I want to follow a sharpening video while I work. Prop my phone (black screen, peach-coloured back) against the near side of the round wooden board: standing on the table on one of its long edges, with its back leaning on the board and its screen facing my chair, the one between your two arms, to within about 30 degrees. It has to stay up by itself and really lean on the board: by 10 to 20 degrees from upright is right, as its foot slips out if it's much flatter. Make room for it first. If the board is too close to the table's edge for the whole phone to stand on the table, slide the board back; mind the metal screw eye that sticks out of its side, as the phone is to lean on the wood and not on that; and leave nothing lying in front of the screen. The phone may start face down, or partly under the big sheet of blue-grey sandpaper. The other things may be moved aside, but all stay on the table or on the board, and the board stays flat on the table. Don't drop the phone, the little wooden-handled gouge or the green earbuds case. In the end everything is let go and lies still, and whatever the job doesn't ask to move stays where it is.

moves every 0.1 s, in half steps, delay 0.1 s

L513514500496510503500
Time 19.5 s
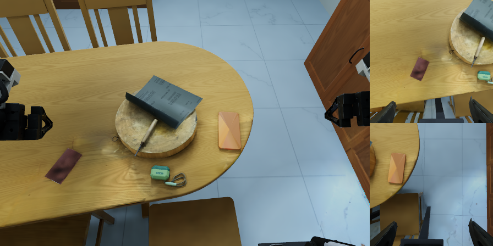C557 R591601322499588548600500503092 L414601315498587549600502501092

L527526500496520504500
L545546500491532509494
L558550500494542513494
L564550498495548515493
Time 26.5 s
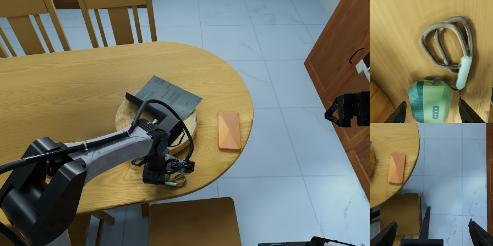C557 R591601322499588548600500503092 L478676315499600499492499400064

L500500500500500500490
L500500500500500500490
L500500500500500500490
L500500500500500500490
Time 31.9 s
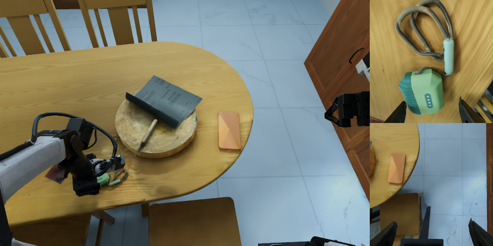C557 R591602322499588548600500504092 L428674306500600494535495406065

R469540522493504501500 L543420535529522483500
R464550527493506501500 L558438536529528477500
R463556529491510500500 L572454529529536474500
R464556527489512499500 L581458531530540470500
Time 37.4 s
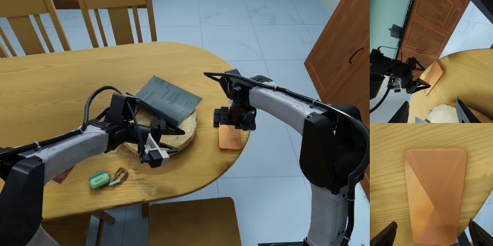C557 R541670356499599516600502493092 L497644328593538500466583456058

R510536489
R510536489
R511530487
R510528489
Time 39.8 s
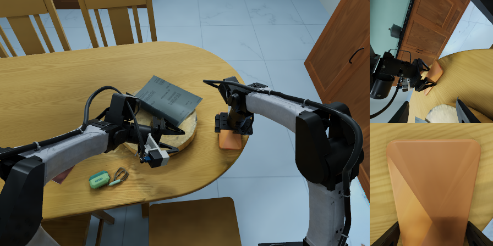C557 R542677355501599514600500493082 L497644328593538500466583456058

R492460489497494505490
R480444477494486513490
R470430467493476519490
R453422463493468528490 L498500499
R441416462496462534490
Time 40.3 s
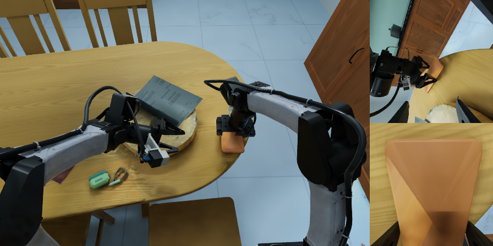C557 R542675349499600505600501500082 L497644328593538500466583455058

R433412460498458539490
R429408458500458540490
R429410454497456541490
R429412449497456541490 L497500501
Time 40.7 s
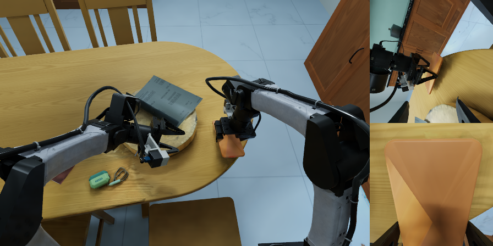C557 R537669342486599495598515516082 L497644328593538500466583455058

R425412449497454541490 L497500501
R423410448498454544490 L497498501
R422406450498454544490
R423404457502458546490 L497498501
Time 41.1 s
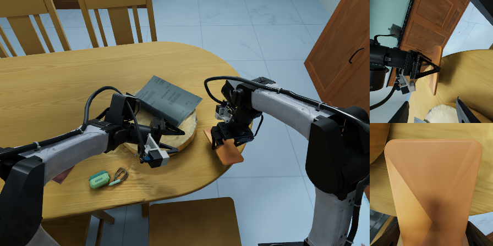C557 R532666332476595480590529532082 L497644328593538500466583455058

R431410477506468541490 L497498501
R435410483509472540490 L497498501
R441412484509474536490
R442414482507476535490
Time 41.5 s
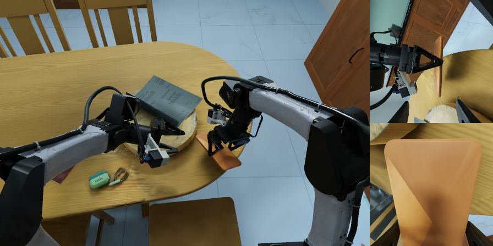C557 R528662327469591472582540541082 L497644328593538500466583455058

R443418485508478533490
R449424490510484530490
R453430492511486528490
R455430491509486527490
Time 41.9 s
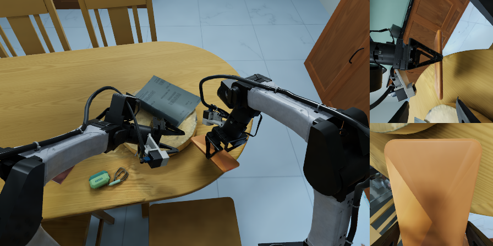C557 R525659324466588468576546547082 L497644328592538500466583455058

R456428489507486526490 L498498499
R453428490509486527490
R452430489508486529490
R457434492507490526490
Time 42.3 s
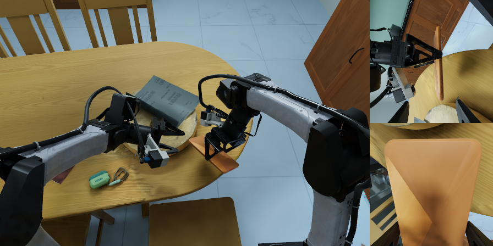C557 R523658322465587465571549550082 L497644327592538500466583455058

R460436496509492522490
R462440499510494521490
R464440500508496520490
R464442500508496520490
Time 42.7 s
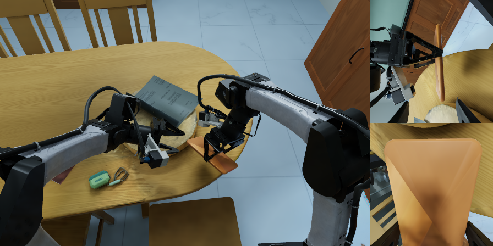C557 R523657322464586464570550551082 L497644327592538500466583455058

R466442501508496520490
R470450501507496517490
R481462497505498512490
R489476499505500507490
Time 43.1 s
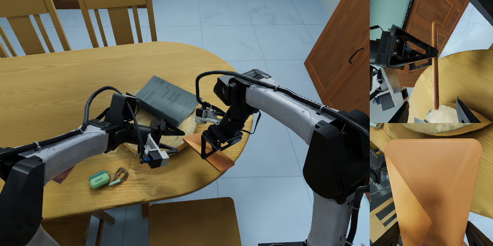C557 R519651322459584466565554554082 L497644327593538500466583455058

R496490500
hold
R502504501
R502504501
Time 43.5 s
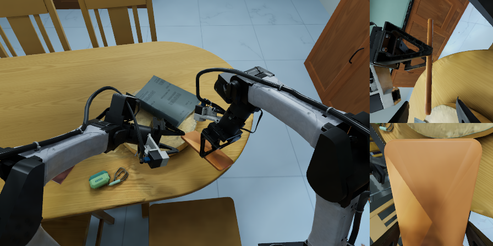C557 R518649322457584467564554554082 L497644327593538500466583455058

R502504501
R502504501
R503504499
R503504499
R503504499
R503504499
R503504499
R503504499
R503504499
R503504499
R503504499
R503504499
R503504499
R503504499 L510500503501502503500
L520500505503502504500
L532504507504504504500
L538514508
L537520503
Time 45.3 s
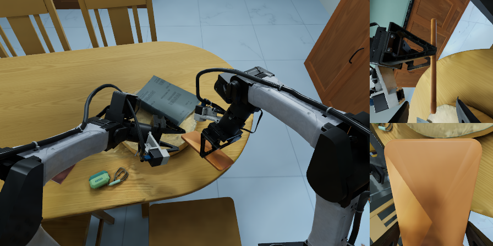C557 R518649322458584467565554554082 L499642328593538500465584458058

L534530504496500504500
L531534504493498505500
L530538502492498507500
L529536501492498507500
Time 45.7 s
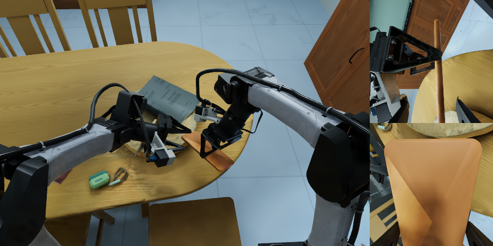C557 R519649322458584466565554554082 L502642328593538499465585460058

L528536503493498505500
L528536503493498505500
L528538503490498506500
L524534501490498506500
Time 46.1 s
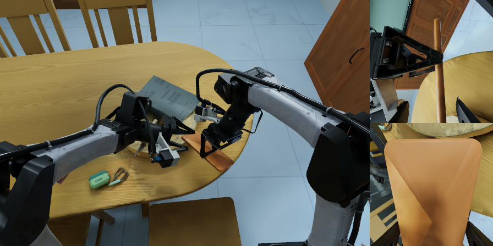C557 R519649321458584466565554554082 L505644328593538499465585460058

L519530503493496505500
L516526504494496504500
L513528502493498505500
L512530499493498505500
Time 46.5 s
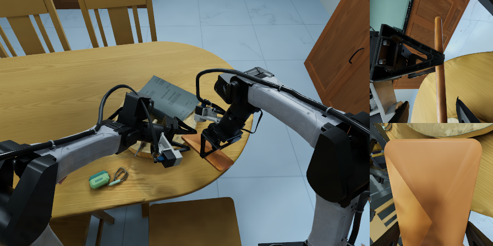C557 R519650322458584466565554554082 L506644329593538500465585460058

L512530499493498505500
L510526498493500505500
L504516500
L502506501
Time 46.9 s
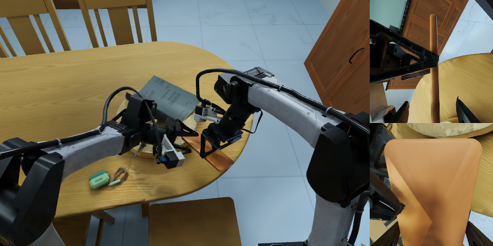C557 R519650322458584466565554554082 L507647328592540499464583457058

hold
hold
hold
hold
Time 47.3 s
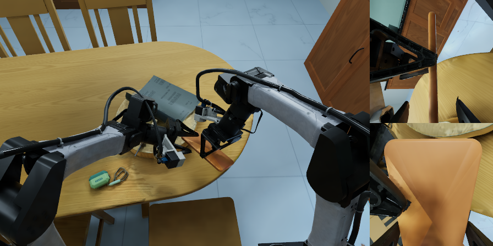C557 R519650322458584466565554554082 L507648329592540499463582457058

hold
hold
L500500500500500500460
L500500500501500498460
